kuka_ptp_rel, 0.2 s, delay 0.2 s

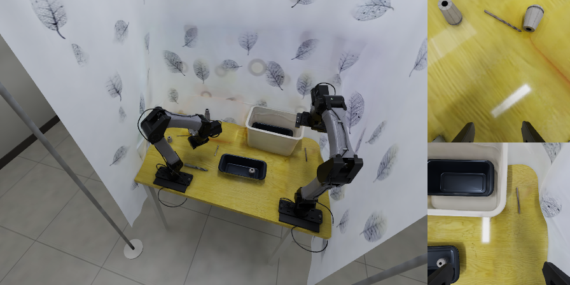R joints 16 77 99 -85 8 13, 269 -272 309, 45 0 -89, 2 -100 1, 92. L joints -40 74 44 -61 -31 -93, 202 281 87, 32 42 -85, 80 -61 0, 49. Camera -570 -74 998, 65 21 -73, 31 -95 0

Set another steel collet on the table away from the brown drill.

L: PTP_REL {A1 5.23, A2 -0.17, A3 -3.18, A4 5.90, A5 -4.18, A6 3.32}
L: GRIP(50.0)
